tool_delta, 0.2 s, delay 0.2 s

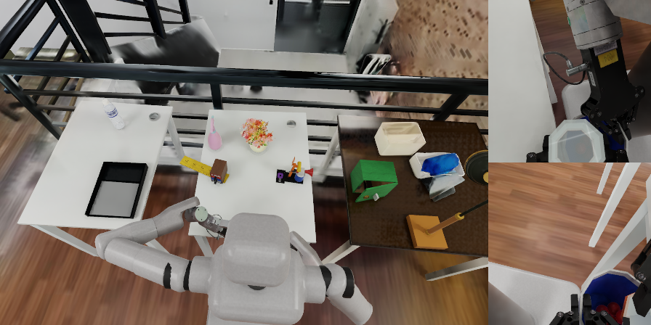R -20 1284 277, -77 64 -3, -15 -13 98, 5. L -22 1224 347, 68 71 -18, -27 2 -96, 54. Camera 1279, 0 85 52, 100 0 0

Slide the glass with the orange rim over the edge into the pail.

R500500500500500500495 L501494486499500500485
